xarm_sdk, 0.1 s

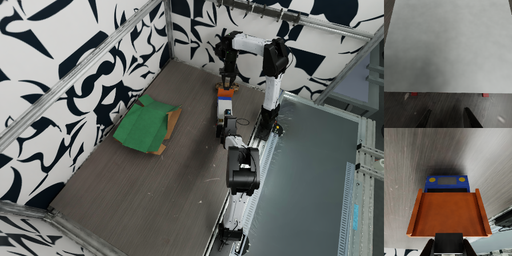R 278 -363 136, -16 38 -91, -93 -38 1, 29. L 202 -171 24, 28 -62 -73, -92 -40 -1, 35. Camera 127 384 944, 22 -45 -87, -90 -44 0
right.set_servo_cartesian([278.1, -363.2, 135.7, 179.7, 24.6, -67.8])
right.set_gripper_position(268)
left.set_servo_cartesian([202.3, -170.8, 24.3, -179.3, -42.8, -67.0])
left.set_gripper_position(321)

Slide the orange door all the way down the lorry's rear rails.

right.set_servo_cartesian([287.4, -376.3, 177.9, 185.9, 14.4, -65.3])
right.set_gripper_position(141)
left.set_servo_cartesian([190.7, -141.2, 51.1, -179.7, -46.4, -66.6])
left.set_gripper_position(328)
